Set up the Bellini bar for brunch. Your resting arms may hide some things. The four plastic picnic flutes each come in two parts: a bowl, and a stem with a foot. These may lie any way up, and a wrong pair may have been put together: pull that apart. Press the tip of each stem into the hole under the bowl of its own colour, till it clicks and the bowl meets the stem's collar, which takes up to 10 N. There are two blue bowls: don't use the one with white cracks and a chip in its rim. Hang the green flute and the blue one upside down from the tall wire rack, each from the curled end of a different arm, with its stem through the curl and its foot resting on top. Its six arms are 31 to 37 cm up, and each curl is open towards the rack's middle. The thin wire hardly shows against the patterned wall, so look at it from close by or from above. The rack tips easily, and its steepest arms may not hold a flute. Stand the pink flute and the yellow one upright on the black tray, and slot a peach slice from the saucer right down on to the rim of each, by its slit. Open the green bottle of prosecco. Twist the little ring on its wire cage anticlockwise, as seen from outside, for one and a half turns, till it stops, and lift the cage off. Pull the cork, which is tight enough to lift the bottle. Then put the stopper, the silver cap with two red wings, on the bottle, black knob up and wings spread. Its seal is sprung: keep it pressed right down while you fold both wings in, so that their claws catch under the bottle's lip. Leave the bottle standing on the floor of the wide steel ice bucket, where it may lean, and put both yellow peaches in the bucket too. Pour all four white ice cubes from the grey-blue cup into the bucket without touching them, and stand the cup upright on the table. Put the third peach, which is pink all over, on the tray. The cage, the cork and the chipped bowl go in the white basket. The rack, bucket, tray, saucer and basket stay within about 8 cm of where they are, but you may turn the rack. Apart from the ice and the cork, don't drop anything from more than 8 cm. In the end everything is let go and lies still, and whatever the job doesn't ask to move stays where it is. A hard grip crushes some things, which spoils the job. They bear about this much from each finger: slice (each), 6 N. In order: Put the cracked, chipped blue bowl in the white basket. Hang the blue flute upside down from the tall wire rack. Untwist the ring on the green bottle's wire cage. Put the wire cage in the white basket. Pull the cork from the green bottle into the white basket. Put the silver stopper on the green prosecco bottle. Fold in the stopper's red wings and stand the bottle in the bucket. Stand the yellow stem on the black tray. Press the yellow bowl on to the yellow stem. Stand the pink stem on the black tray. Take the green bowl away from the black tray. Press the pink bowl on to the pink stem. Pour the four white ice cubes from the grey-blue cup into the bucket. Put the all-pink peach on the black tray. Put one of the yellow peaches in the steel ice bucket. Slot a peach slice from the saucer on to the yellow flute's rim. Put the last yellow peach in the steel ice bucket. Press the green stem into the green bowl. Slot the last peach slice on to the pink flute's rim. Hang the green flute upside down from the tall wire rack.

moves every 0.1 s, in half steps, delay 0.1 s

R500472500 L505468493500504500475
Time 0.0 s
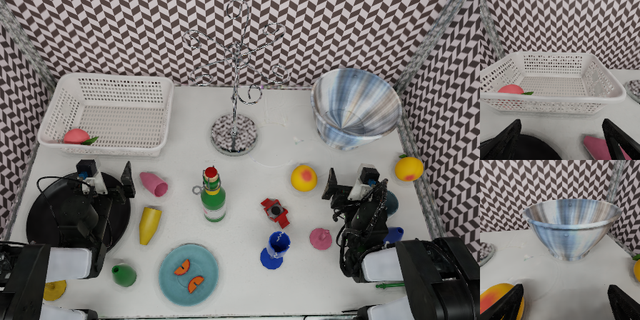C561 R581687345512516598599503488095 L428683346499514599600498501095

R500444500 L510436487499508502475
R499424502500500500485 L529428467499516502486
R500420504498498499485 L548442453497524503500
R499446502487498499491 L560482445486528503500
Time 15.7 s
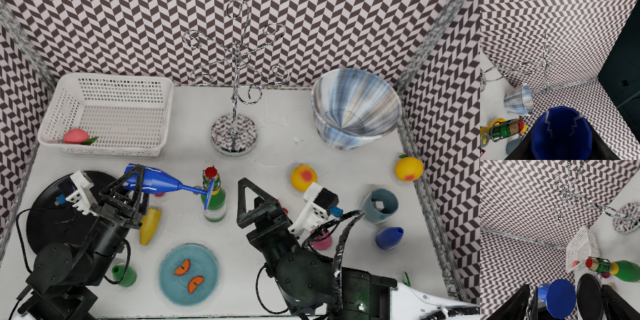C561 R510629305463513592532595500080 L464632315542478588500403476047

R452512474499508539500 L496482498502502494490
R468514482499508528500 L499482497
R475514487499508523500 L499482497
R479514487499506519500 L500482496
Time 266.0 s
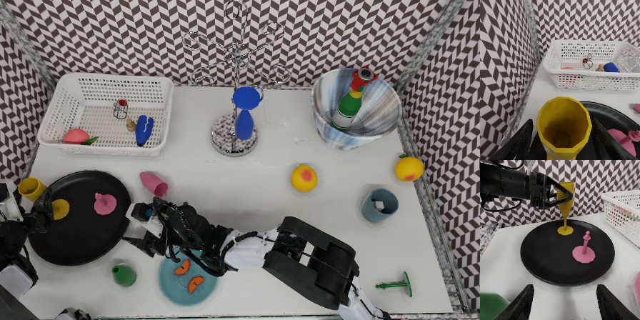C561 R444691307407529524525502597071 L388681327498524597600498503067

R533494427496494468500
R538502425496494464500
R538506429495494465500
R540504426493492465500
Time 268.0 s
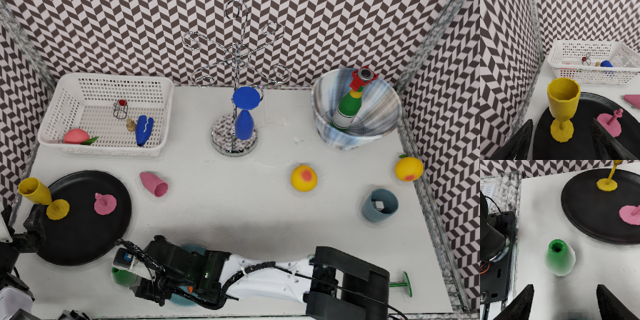C561 R451696284423563512516501599071 L388678314497524597600498504067

R493494497 L506500496
R493496497 L503498497
R495498496 L503496497
L503496497
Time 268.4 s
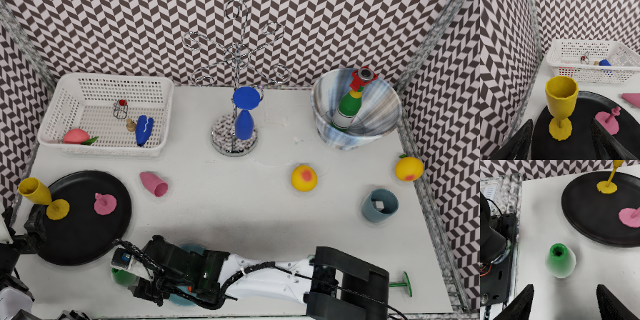C561 R450695283423563512516501599071 L389678314498524597600497503067

L503496497
L501496498
L501496498
hold
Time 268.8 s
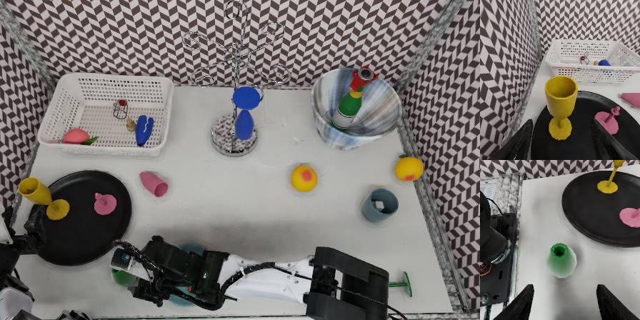C561 R450696283423563512516501599071 L389678314498524597600497503067

hold
hold
hold
R480514500
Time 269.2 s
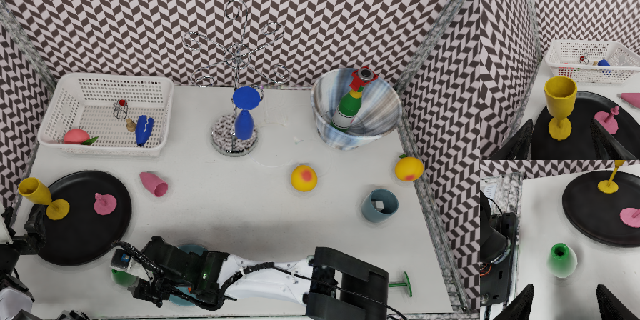C561 R450696283423563512516501599071 L389678314498524597600497502067

R461530501503500503500
R452538502
R454538502
R456520508501502507500
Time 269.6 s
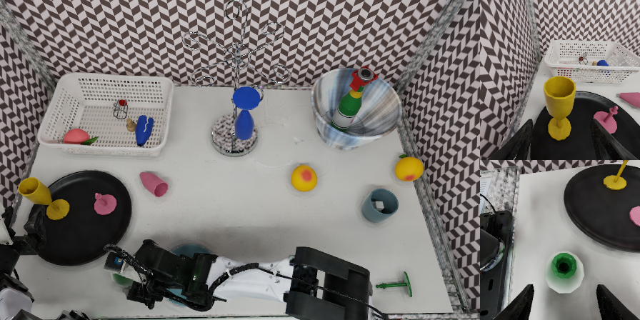C561 R444704282425565511515500599071 L389678314499524597600498501067

R454508511502502510500
R466496510502502510500
R481494505501502507500
R492490503501502507460
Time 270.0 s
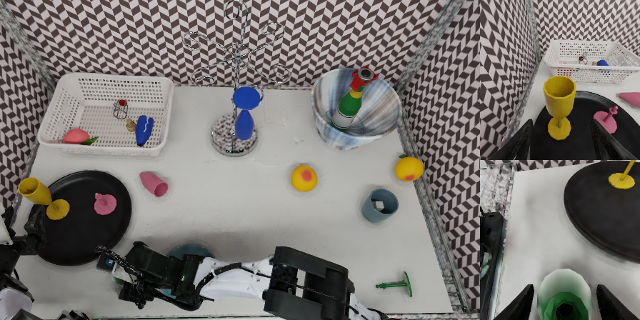C561 R439706284424564512515499599071 L389678314499524597600497501067

R493490501500502506460
R495490502500502506460
R495490502500502504460
R495492502500502504460
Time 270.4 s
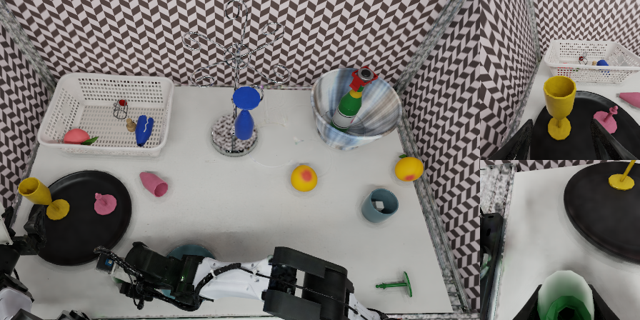C561 R439706284424563513516499599046 L389678314499524597600497501067

R495490502500500504460
R493458501500500506490
R492424503501500509490
R492402503501500509490
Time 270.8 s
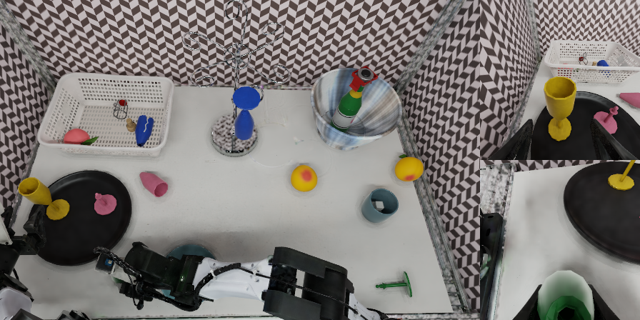C561 R439705284424564513516499599046 L389678314499524597600497501067

R495386502501502509490
R497402501501502509490
R500432500501502509490
R504468500
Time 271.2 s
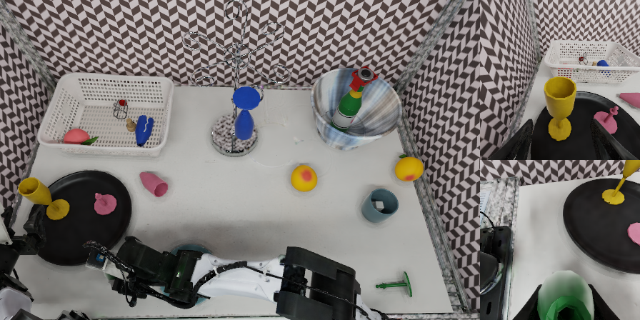C561 R437695284423562513516499599046 L389678314499524597600497501067

R507488499499500502490
R506486500
R506486500
R506484500
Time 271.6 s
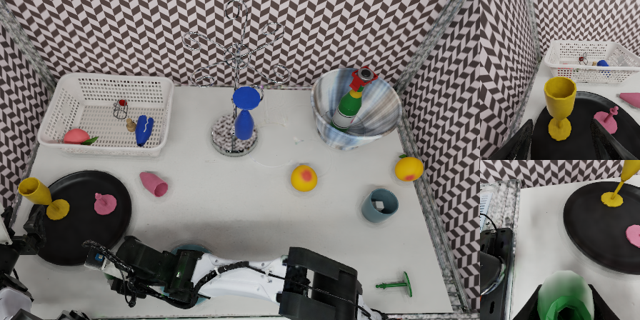C561 R438695284423563513516499599046 L389678314499524597600497501067

R506484500
R506484500
R506484500
R506484500
R504484502
R501482503
R499484502
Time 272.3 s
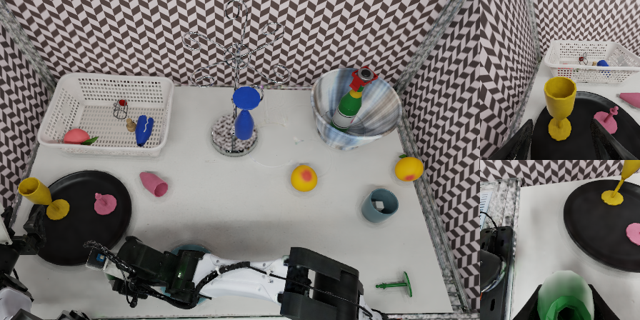C561 R438695284423563513516499599046 L389678314499524597600497501067

R499488502
R501490503
R501490503
R501490503
R498490504
R498490504
R498490504
R499490502
R498490504
R498492504
R499494502
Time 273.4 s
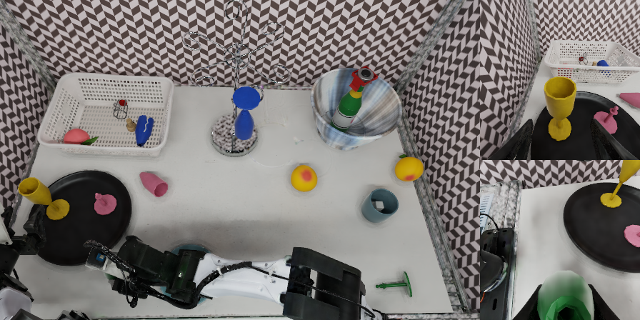C561 R438694284423562513516499599046 L389678314499524597600497501067

R499496502
R499496502
R499496502
R499496502
R499496502
R499496502
R499496502
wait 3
R521474511500504500490 L507468499487506510500
R544450520500508500490 L513438499475514518500
R566456529498512499490 L525428502470518524500
R577474539498514499490 L542456498468520519500
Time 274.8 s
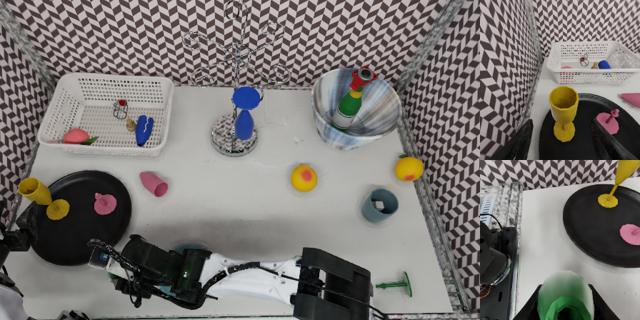C561 R443688285422561514517499599046 L387664315498527596599510499067

R585510542497514497490 L558504496463518506500
R563530531496512494490 L549526492466514499500
R559528529495510496490 L547518496470514505500
R559512531498510499490 L548510500474514511500
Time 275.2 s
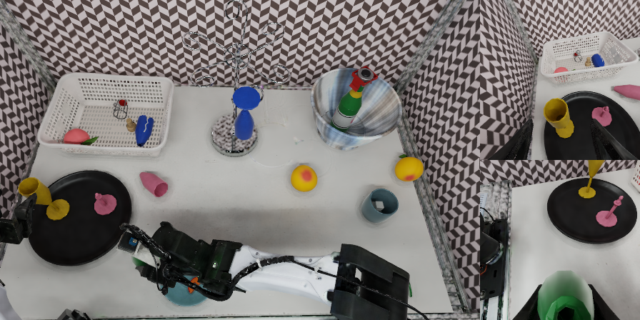C561 R456690291425564519524499597046 L393662316505541591598514489067

R570506535499512502490 L553504507474518515500
R552500530498510504490 L542502504479512513500
R550502530498508504490 L538504503480512516500
R556506527499508502490 L538508503480512518500
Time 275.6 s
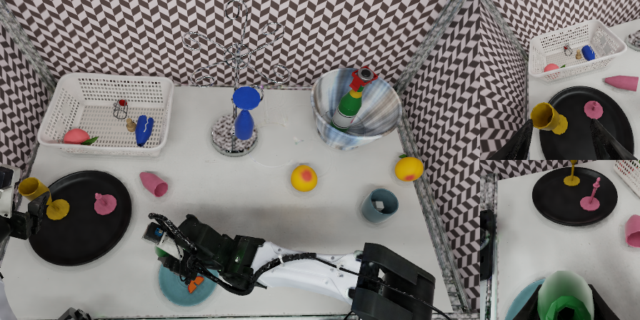C561 R467690296427564524531499595046 L400661318509550586596519479067

R571512532497508501490 L545508506477516519500
R554508527499506502490 L533506503482514516500
R552504526499506502490 L532510502482512516500
R555506525500504500490 L532518502480514518500
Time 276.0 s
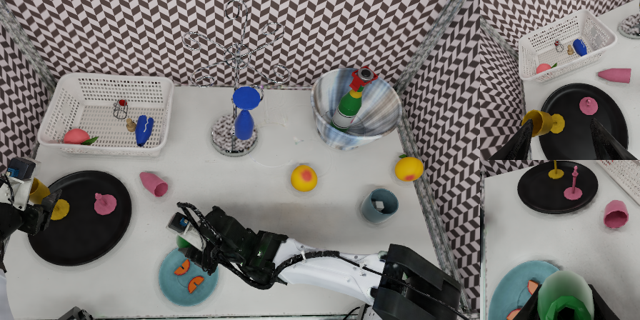C561 R479691301429564529537500593046 L406661320510558581592526470067

R570510529498506499490 L541518506479518519500
R556508527 L531512504482514516500
R555510525499504497490 L527514503482514516500
R558512522499502497490 L527516503482514518500
